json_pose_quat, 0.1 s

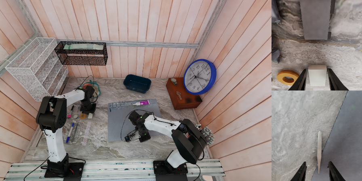R 172 -145 32, -1 -2 -100, 94 35 -2, 40. L 364 236 13, -3 1 -100, -1 -100 -1, 40. Camera -105 -59 853, 64 -5 -77, -3 -100 4
{"right": {"position": [0.172, -0.145, 0.032], "rotation": [0.001, 0.570, 0.822, -0.012], "gripper": 0.040}, "left": {"position": [0.364, 0.236, 0.013], "rotation": [0.005, -1.000, 0.005, 0.016], "gripper": 0.040}}

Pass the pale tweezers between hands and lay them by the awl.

{"right": {"position": [0.175, -0.140, 0.018], "rotation": [0.001, 0.572, 0.820, -0.009]}, "left": {"position": [0.365, 0.236, 0.032], "rotation": [0.002, -1.000, 0.005, 0.011], "gripper": 0.039}}
